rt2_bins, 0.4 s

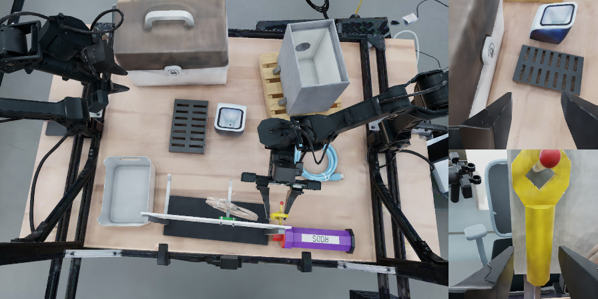R -249 -103 205, -99 7 -14, 7 100 -1, 35. L 45 277 253, 16 -62 -77, -97 -24 -1, 39. Camera -307 12 942, 27 2 -96, 5 -100 0

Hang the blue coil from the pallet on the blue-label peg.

0 162 126 131 126 126 126 142 128 128 128 128 128 128 126
